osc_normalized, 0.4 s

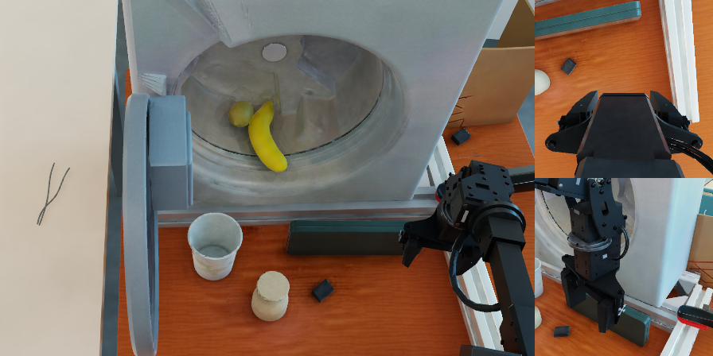R 172 -34 150, -1 3 -100, -19 -98 -3, 56. Camera -207 247 842, 58 -10 -81, -6 -99 9

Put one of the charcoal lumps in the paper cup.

[0.030, 0.090, -0.093, -0.017, 0.013, -0.198, -0.63]
